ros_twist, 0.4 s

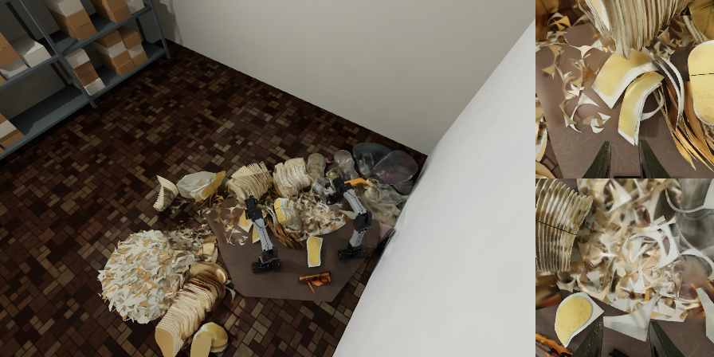R 330 -201 215, 9 30 -95, 37 -89 -25, 42. L 274 360 321, 48 1 -88, 1 -100 -1, 26. Camera -552 382 1973, 55 -8 -83, -15 -99 0

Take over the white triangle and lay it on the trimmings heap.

right_twist: {linear: {x: -0.003, y: 0.133, z: 0.041}, angular: {x: 0.26, y: 0.14, z: -0.41}}
right_gripper: {position: 0.037}
left_twist: {linear: {x: 0.001, y: -0.029, z: -0.002}, angular: {x: -0.03, y: -0.07, z: 0.03}}
left_gripper: {position: 0.026}
